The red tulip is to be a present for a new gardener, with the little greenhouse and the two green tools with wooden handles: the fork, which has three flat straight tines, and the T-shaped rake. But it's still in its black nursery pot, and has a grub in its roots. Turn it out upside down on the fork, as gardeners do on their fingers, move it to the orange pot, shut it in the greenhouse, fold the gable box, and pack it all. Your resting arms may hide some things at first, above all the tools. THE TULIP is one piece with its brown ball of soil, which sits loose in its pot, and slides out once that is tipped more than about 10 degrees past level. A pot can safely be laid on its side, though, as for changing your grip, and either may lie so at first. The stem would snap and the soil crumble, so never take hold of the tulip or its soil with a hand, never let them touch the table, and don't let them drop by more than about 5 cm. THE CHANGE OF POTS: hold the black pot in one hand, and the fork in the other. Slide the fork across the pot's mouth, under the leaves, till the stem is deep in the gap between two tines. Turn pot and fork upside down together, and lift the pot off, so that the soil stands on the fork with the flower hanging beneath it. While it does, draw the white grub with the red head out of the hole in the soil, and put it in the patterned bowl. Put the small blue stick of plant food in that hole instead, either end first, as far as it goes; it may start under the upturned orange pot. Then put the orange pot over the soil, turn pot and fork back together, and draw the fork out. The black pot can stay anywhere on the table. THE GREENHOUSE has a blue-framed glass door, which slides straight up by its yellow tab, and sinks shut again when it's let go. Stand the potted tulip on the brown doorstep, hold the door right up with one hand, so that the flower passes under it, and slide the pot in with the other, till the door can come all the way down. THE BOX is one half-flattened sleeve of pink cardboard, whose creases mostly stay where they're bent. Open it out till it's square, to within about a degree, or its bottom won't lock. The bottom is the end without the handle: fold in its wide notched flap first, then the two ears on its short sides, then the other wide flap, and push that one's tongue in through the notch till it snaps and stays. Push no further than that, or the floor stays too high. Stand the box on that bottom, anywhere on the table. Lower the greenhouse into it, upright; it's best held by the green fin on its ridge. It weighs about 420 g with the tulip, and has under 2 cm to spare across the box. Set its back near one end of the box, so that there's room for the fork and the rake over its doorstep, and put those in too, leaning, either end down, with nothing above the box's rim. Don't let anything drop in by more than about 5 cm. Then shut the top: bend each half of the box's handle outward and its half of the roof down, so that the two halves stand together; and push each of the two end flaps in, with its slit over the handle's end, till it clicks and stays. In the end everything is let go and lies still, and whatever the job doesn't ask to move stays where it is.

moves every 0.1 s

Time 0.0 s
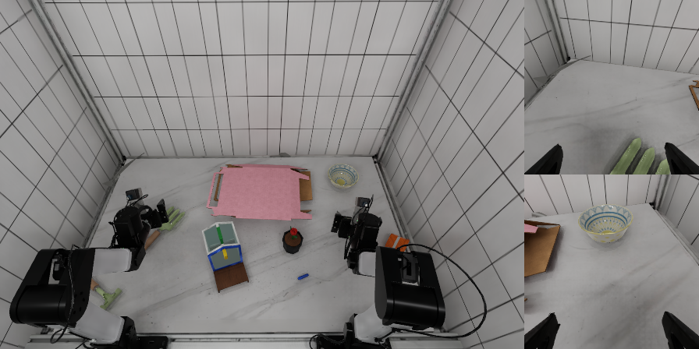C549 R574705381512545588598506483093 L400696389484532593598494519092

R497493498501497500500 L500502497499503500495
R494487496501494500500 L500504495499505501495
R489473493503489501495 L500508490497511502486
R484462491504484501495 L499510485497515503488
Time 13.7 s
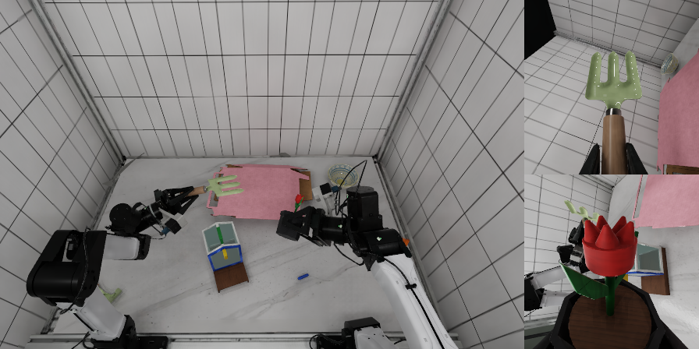C549 R515655343415539535546588515065 L448662376587479544530594484022

R499484508507502501490 L525470501526509508490
R499483509507502501490 L526470500526509508490
R499483509507502501490 L526472501525509508490
R499483508507502501490 L526473501524509508490
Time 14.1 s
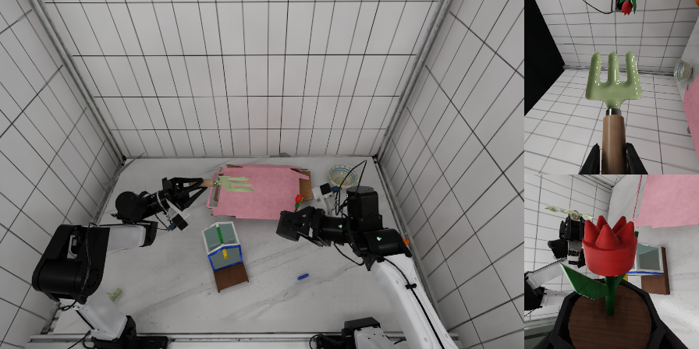C549 R515655343415539535546588514065 L457653376593476528523597506022

R499483509507502501490 L525474502523509508490
R499483508507502501490 L525475502523509508490
R499483508507502501490 L526478502521509507490
R499483508507502501490 L526481501519508507490
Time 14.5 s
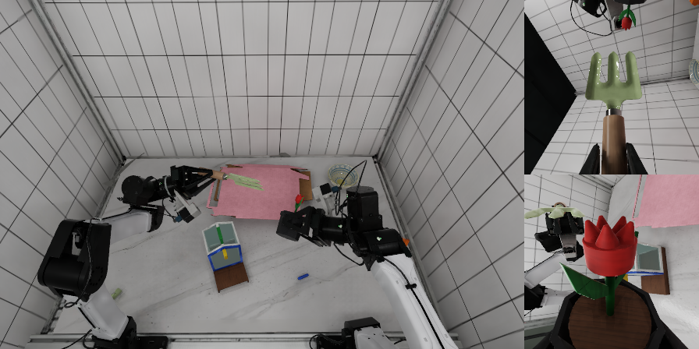C549 R515655343415539535546588514065 L465644376597478512518594528022

R499483508507502501490 L519489500512505505490
R499483508507502501490 L516490498508502503490
R499485508507501501490 L513490497506499501490
R500488507506501501490 L513485495506498499490
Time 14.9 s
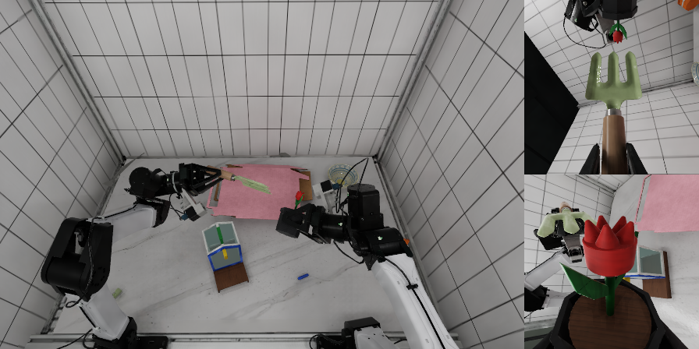C549 R515652344415538537546587516065 L470644375598482506515593534022

R500493505504501501490 L510480495507498498490
R500496504 L507481496506496498490
R500497503 L504483497504496498490
R500497503 L504486497503496498490
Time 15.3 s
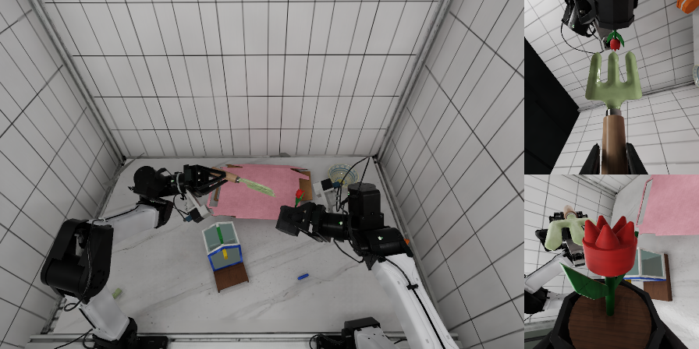C549 R515652344415537538546587517065 L473644373598483504515592535022

R500498502 L504490497502496498490
R500498502 L502491498501496498490
R500498505 L501492500501497498490
R500499507503501500490 L499493502502498499490
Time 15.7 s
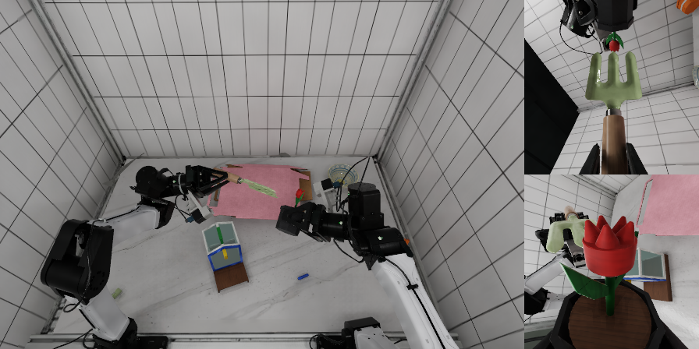C549 R515652345415537538545587517065 L474644373598483504514593535022

R500499507503500500490 L499492502502498499490
R500499506503500500490 L499492502502498499490
R500499504 L499492501502498499490
R501499503 L499492501502498499490
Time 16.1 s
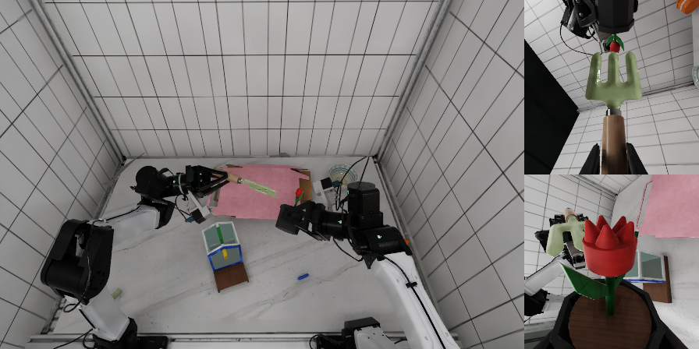C549 R515652346415537538546587518065 L474644373598483504514593535022

R501499503 L499492501502498498490
R501499503 L499491501502498498490
R500499503 L499491501502498498490
R500499503 L499491501502498498490
R500499502 L499492501502498498490
R501500502 L499491501502498498490
R501500502 L499492501502498499490
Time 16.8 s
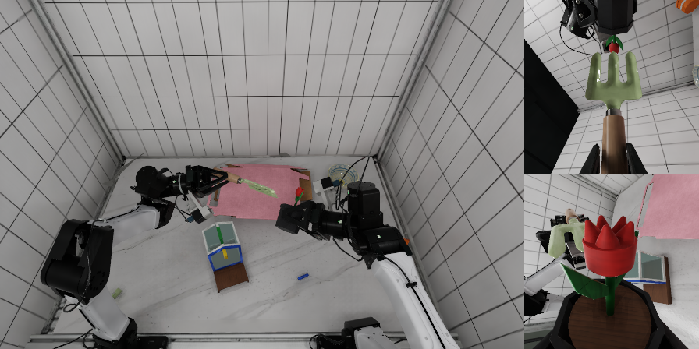C549 R514651346415536538545587518065 L474644373598483504514592535022

R500500502 L499492502
L499492501
L499492501
R501500502 L499492501
R501500502 L499492501
L499492501
L500490498503498498490
L500488494504498497490
L502487491504498497490
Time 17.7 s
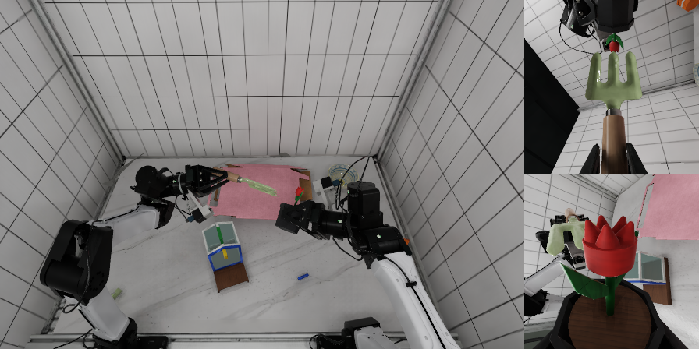C549 R514651346415536539546587519065 L474643373598482506515592536022

L505489488503499497490
L507492487502499497490
L507496488502499497490
L508499490501499497490
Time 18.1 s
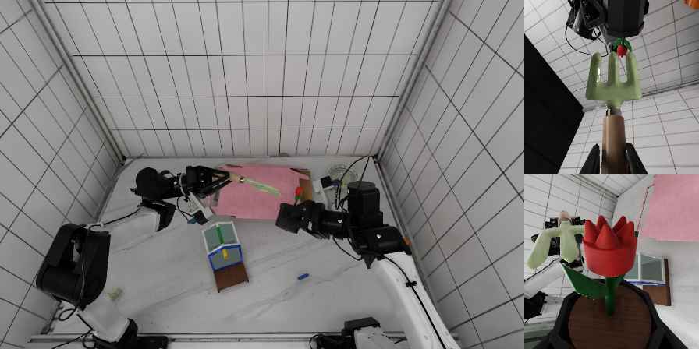C549 R514651346415536539546587520065 L476641370598480505516591538022

L508499490501498497490
L509499490
L510500491500498498490
L511499491
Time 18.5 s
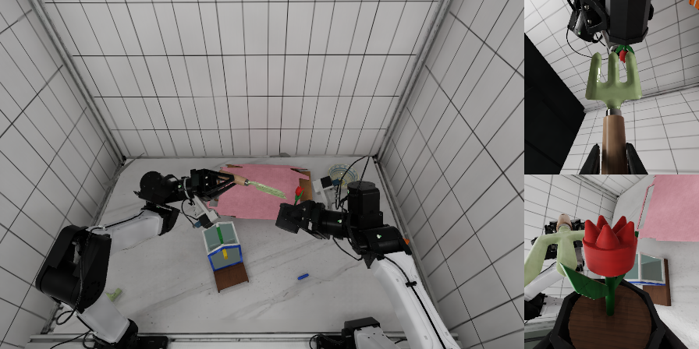C549 R514651346415536539546587520065 L479641368598479505518591538022

L511501492
L511503492
L509503493
L507504495
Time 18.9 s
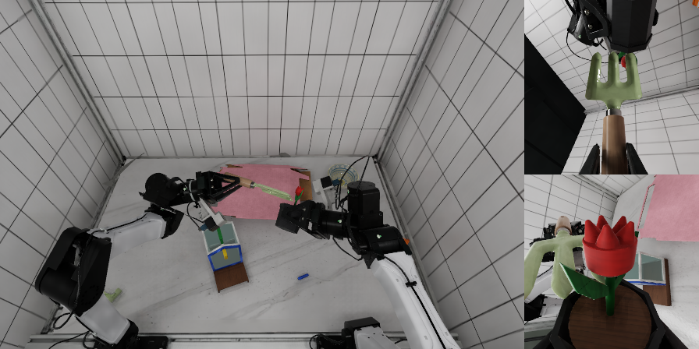C549 R514651346415536538546587520065 L483641366597478506518591538022

L505504496
L504503497
L503506497499500501490
L502508498499501502490
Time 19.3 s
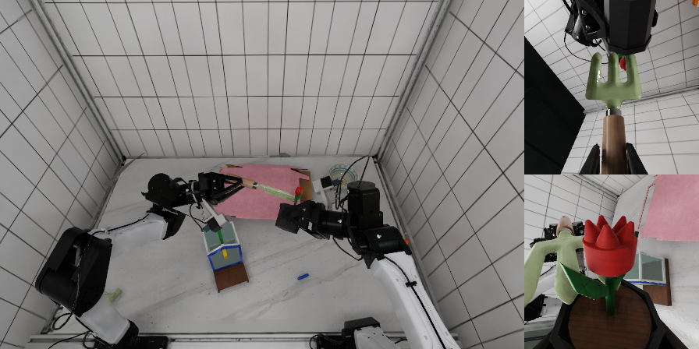C549 R514651346415536538545587520065 L484641366597478506518591538022

L502510499498502502490
L502508499498502502490
L502507498
L502507498
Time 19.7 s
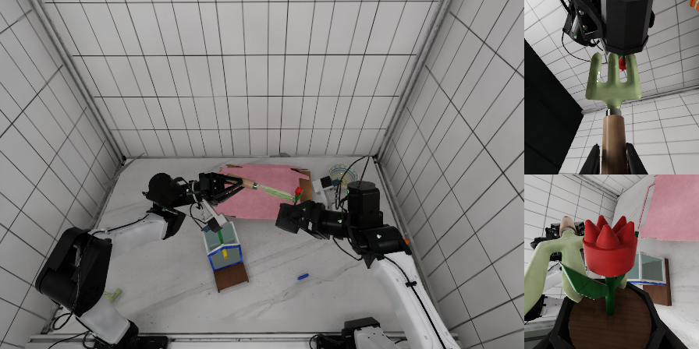C549 R514651346415536538545587520065 L484642366598479507517591537022

L502506498
L501505498
L501505498
L501505498
L501505498
L501505498
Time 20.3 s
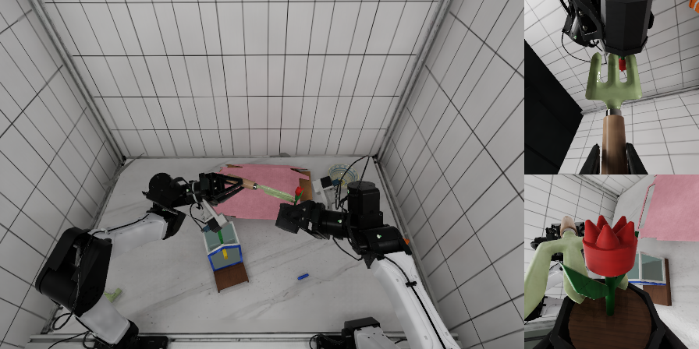C549 R514651346415536538545587520065 L484642366598480506517592537022

L501505498
L501504499
L501504500
L501504500
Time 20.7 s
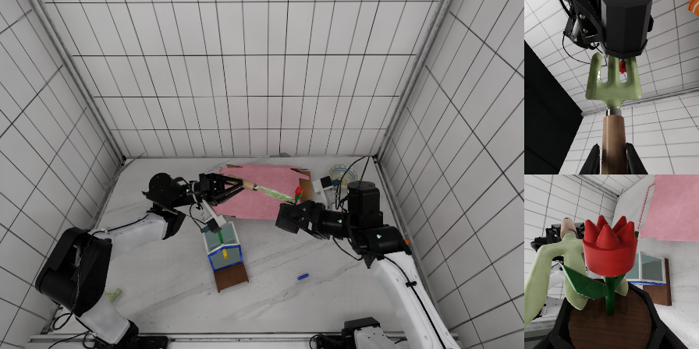C549 R514651346415536538545587520065 L485642365598480505517592537023

L501504500
L501504500
L501504500
L501504500
L501504500
L501504500
L501503500
hold
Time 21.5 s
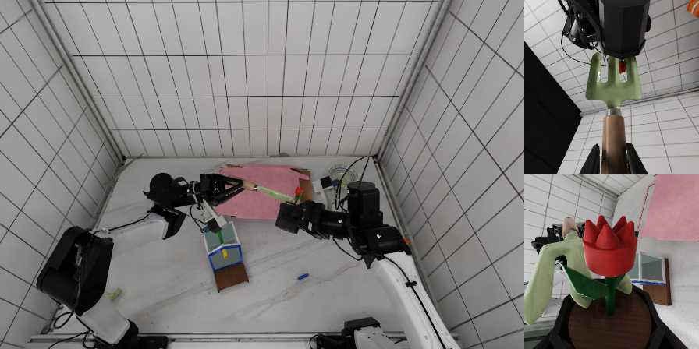C549 R514651346415536538545587520065 L485643366598480505516592536023

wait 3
L501500498
L502499497500499499490
L505499495
L508497494
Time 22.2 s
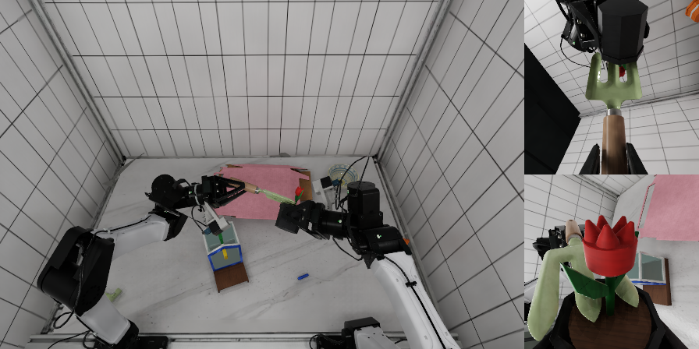C549 R514651346415536538545587520065 L486644364598481504517592535023

L510495494502498499490
L511494495502497499490
L510495495501496499490
L510495495501497500490
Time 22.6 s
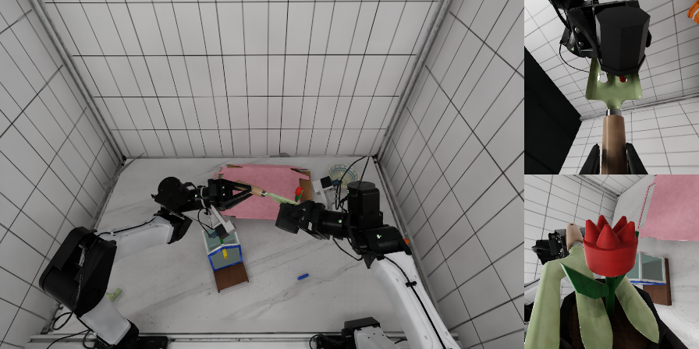C549 R514651346415536538545587520065 L490645362598480504517592536023

L506495496
L505495495
L505494494
L504494493
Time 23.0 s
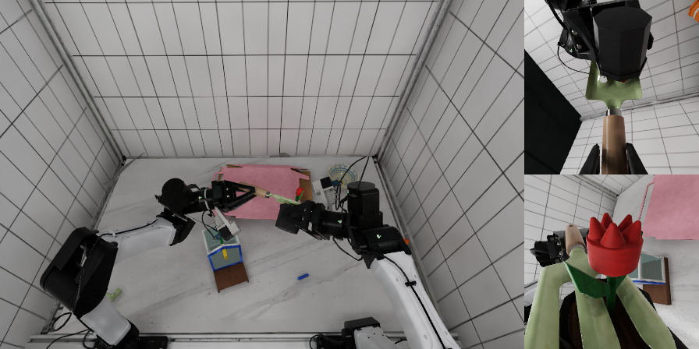C549 R514652346415536538545587519065 L493645361598480505516591537023

L504495493
L505495492
L504495492
L503495492
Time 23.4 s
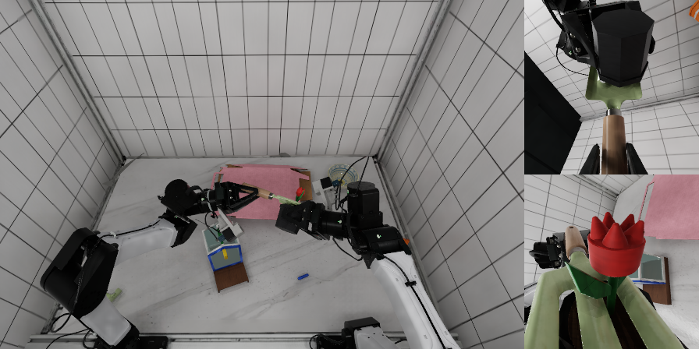C549 R514652346415536538545587519065 L495645360598480506516591537023

L501496494
L501497496
L501497496
L500497496
L500497496
L500497496
L500497496
L500497496
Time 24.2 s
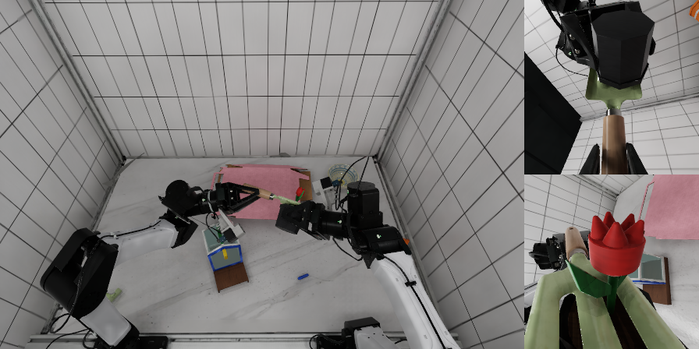C549 R514652346415536538545587519065 L495645360598480506516591537023

L500497496
L499497497
L499497497
L499497497
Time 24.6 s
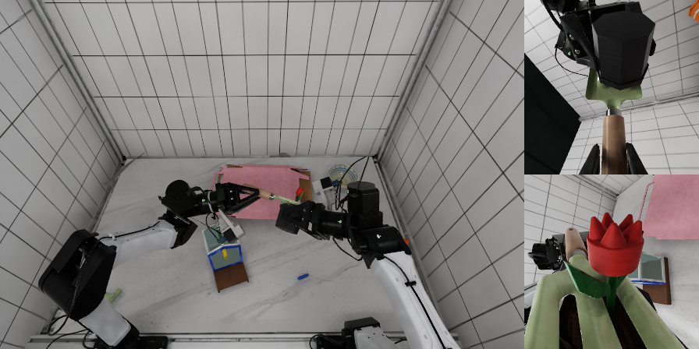C549 R514652346415536538545587519065 L495645359598481507515592537023

L499497498
L500497498
L500497498
L499497498
L500497498
L500497498
L500497498
R499500498498499501490 L498494498500502500490
R497501496494498502490 L496490498499503500490
R497501497491499503490 L496489500495503500490
R498501498487499504490 L495489503492503501490
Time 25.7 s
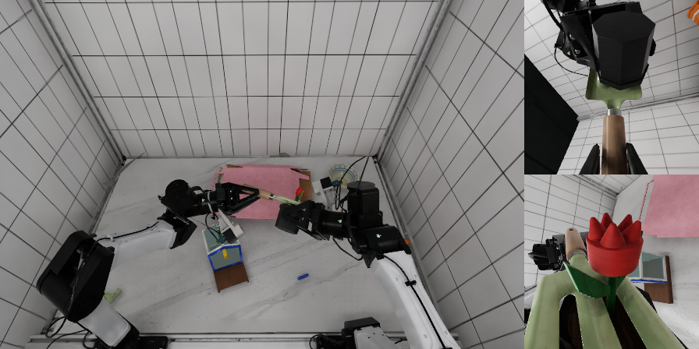C549 R514651346414536537544588517065 L495645359598482507514593534023

R499501500483501505490 L495490504488504502490
R499502500479501506490 L495491504485505503490
R499503500476501507490 L496493502481507504490
R498504500474502507490 L496495502479507504490
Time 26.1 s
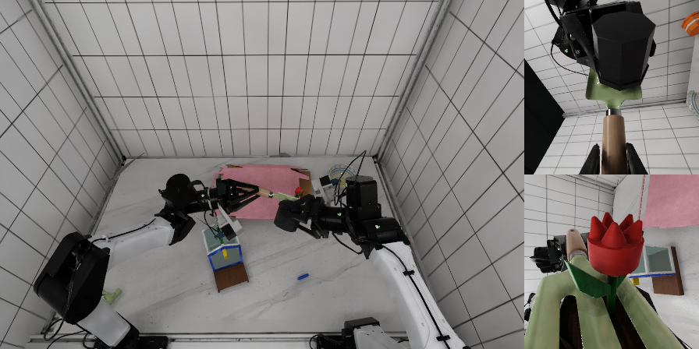C549 R513650347413537533540592503065 L495646362599487509511598519023

R498504500472502507490 L497500504477508505490
R499504499472502507490 L498505505475508506490
R499504500471502507490 L498505505475508506490
R499505499471502508490 L499507504474508506490
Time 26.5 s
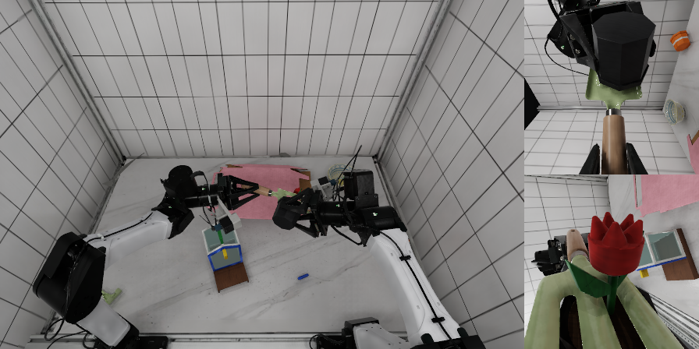C549 R513650349411538526534592482065 L494647364599495509505600497023

R499505500470502508490 L498508504474508505490
R499506500470502507490 L499508504473509505490
R500505501470502507490 L498507504473509505490
R500505500470503507490 L498507503473509505490
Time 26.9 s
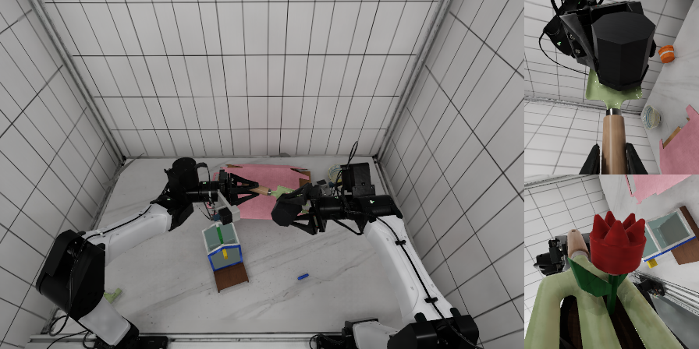C549 R512650350409537520527588461065 L494650367600503507499597475023

R500506499470502507490 L498507502473509505490
R500506500470502507490 L498508501473508505490
R500506501470502508490 L497508502473508504490
R500506500469502508490 L497508501473508504490
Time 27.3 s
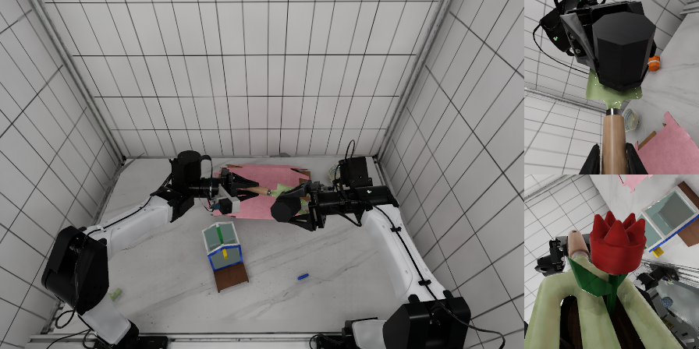C549 R511650352407535514520579442065 L494652369599511504492588454023

R500505500469502508490 L497507501472509504490
R500504501469502508490 L497506501473508504490
R499504501469502508490 L496506500472508503490
R499505500468501508490 L495507499472508503490
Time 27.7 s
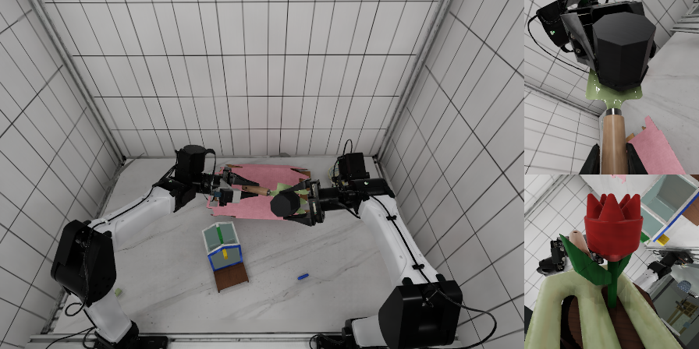C549 R511650355406531510514565425065 L494655370598517498486575435023

R499505500468501509490 L495507499472508503490
R500505501468501509490 L496506499472508503490
R500505500468502509490 L496506498472508503490
R499504500467501509490 L495505498471507502490
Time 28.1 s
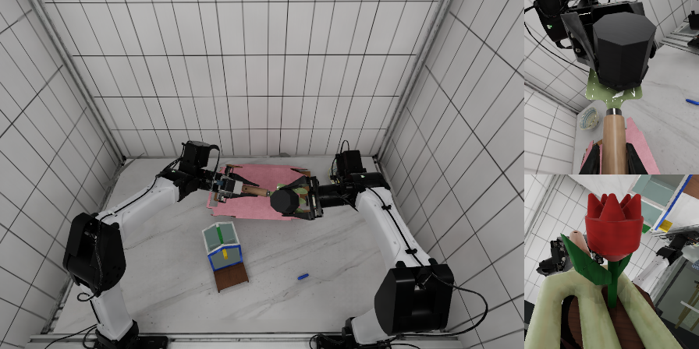C549 R511650357404527506508548413065 L493658372597523491479557421023

R499504500467501509490 L494505497471507502490
R499504501467501510490 L494505498472507501490
R499504502468501510490 L495504498473506501490
R500503503470501510490 L495504497473506501490
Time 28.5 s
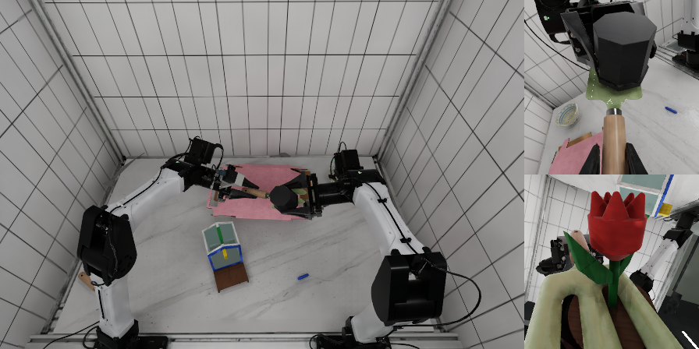C549 R511651359402522503503528404065 L493661372595526483474536410023

R499506502472501509490 L494502497476505500490
R499507500474500508490 L494500498479505499490
R500507497478500507490 L494498497484504497490
R500509496480499506490 L495498497486504497490
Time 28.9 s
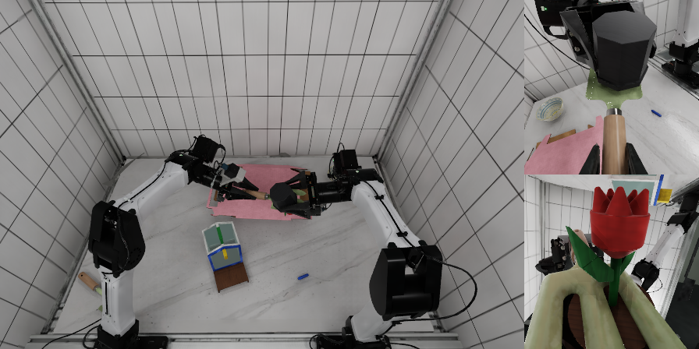C549 R510651361402517502501514401065 L492663372594528478472521406023

R500510495482500505490 L495498497488503496490
R499509496485499504490 L497499496490503496490
R499508495488499502490 L499501494491503497490
R498505495491499501490 L500501493492503497490
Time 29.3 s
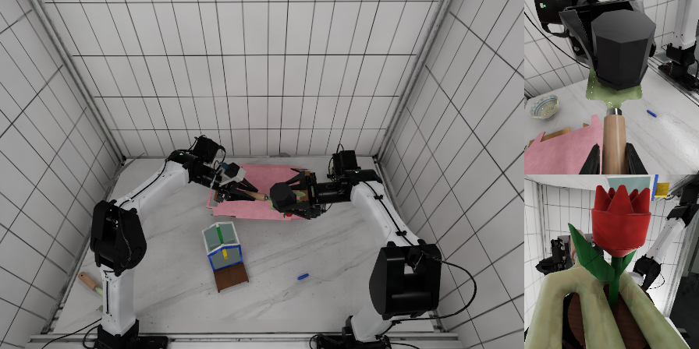C549 R510652361401516501501509400065 L492663372593528477471517406023

R498505495491499501490 L499501495493503497490
R499505496491499501490 L498501496494502497490
R500505497492499501490 L499500497494502496490
R500505497492499501490 L499500497494502496490
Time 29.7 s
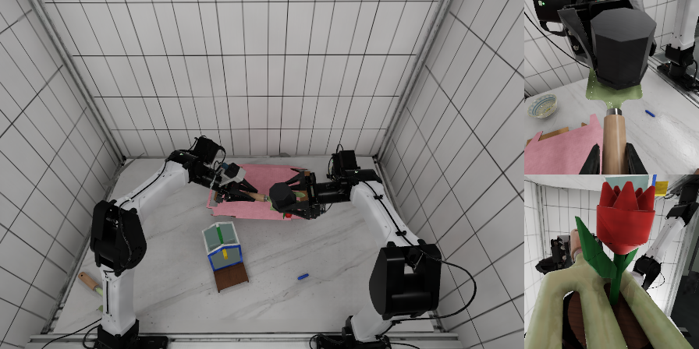C549 R510651360401516501501508400065 L492664372593529476471516406023

R500506497492499501490 L499500497494502496490
R499507496492499501490 L499499497494502496490
R500508496492499501490 L499499497495502496490
R500508496492499501490 L499499497495502496490
R500508496492499501490 L499499497495502496490
R500508496492499501490 L499498497495502496490
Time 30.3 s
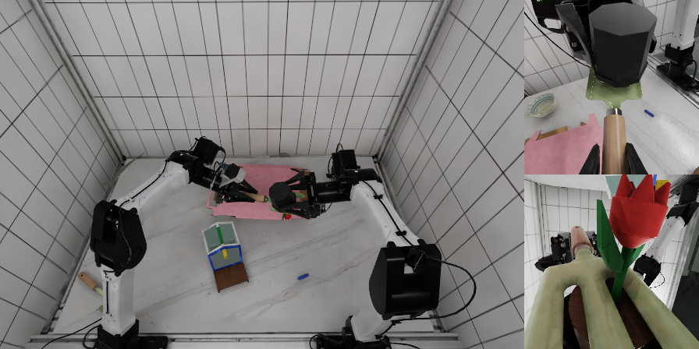C549 R510651360401516500501508400065 L492664371593529476471515405023

R500508496492499501490 L499498498495502496490
R500507496493499501490 L499497498495502496490
R500506496493499501490 L499497498495502496490
R500505496493500501490 L499497498495502496490
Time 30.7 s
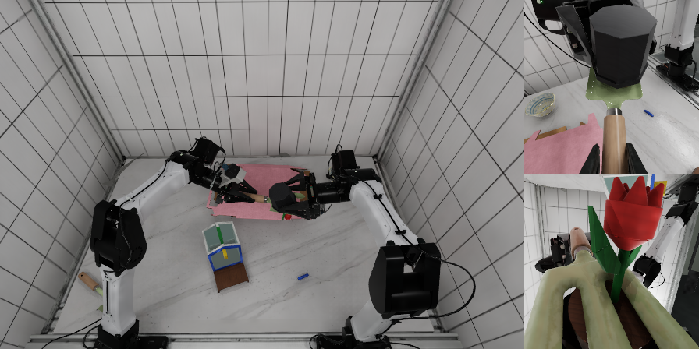C549 R510652360401516500501507400065 L492664371593529476471515405023

R500505497493500501490 L499497498496502496490
R498503497494499500490 L499497498496502496490
R496502497496498499490 L499497498496502496490
R495497497496497499490 L499497498496502496490
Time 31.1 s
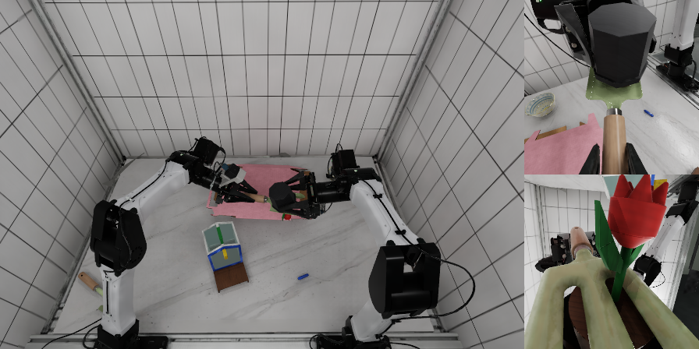C549 R510651361401516500501507400065 L492664371593529476471514405023

R495493497495497498490 L499497498496502496490
R496491495494497497490 L500497499496502496490
R496492494493498496490 L500497500497502496490
R499493493491500495490 L500497501499501497490
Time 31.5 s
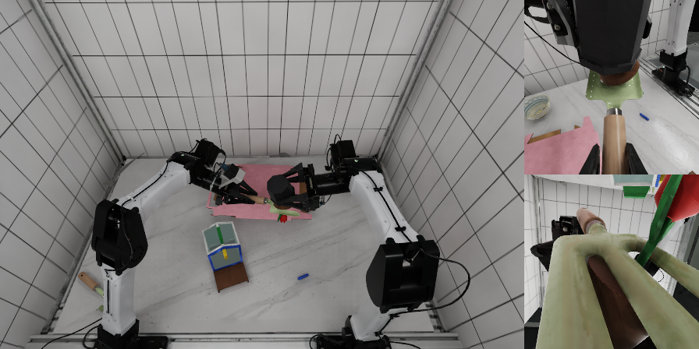C549 R508645362402517498503511401065 L492664370593525473469511405023

R501493492489501495490 L500497503
R505488490490502495490 L501496503
R508484489491504495490 L500497504
R511485489492505495490 L500498504
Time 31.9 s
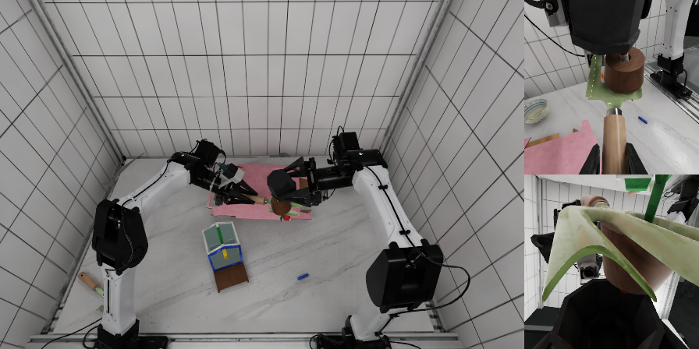C549 R509639361402521500502512401065 L492664369593523471468510406023

R514486488493506496490 L500500505
R521488487492508498490 L500500505
R525491486491509500490 L500500505
R529495488493511499490 L500500505
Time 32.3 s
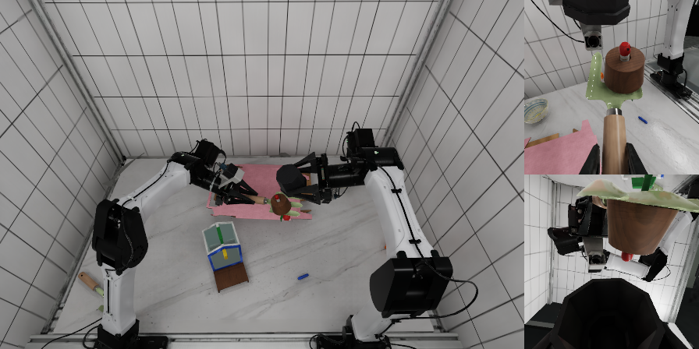C549 R516634361403523509494514401065 L492664369593523471468511406023

R530498489495512498490 L500500505
R531508488497512494490 L500500505
R532518488497512491490 L500500506
R533529487497512486490 L500500506
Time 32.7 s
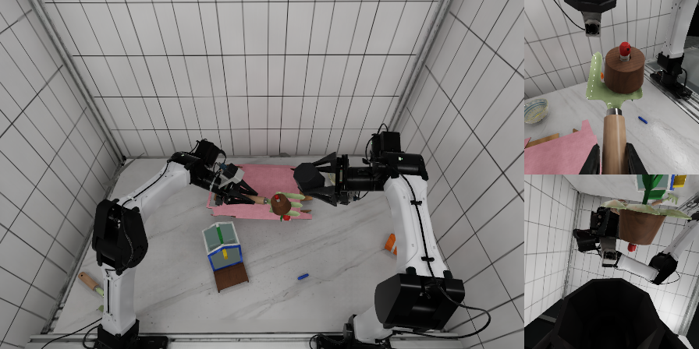C549 R527632360407527525480520404065 L492664369593523471468511406023

R534537486497512483490 L500500505
R524532486496508487490 L500500505
R524533484496507485490 L500500505
R526534482496507484490 L500500506
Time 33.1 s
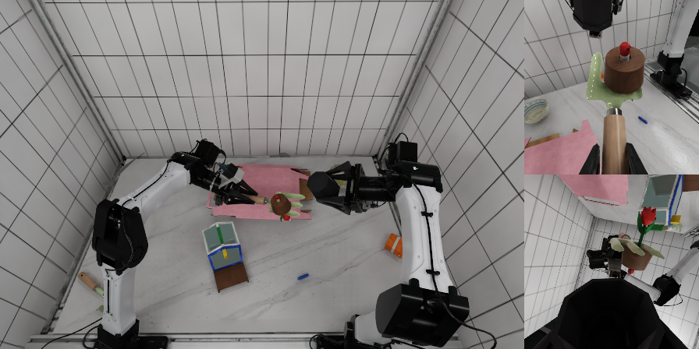C549 R536639358415539536473527407065 L492664369593523471468511406023

R522532483495506486490 L500500506
R524534479494506485490 L500500505
R526535476494505484490 L500500505
R523533477493505486490 L500500505
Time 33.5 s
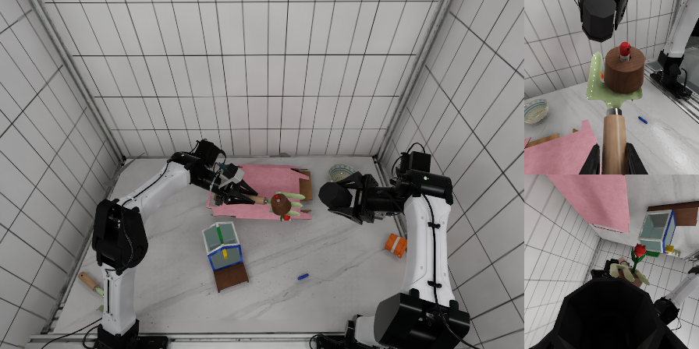C549 R545646355426551544471533410065 L492664369593523471468511406023

R525534474492505485490 L500500505
R524536471492504484490 L500500505
R521534471491503486490 L500500505
R522535467490503485490 L501500505
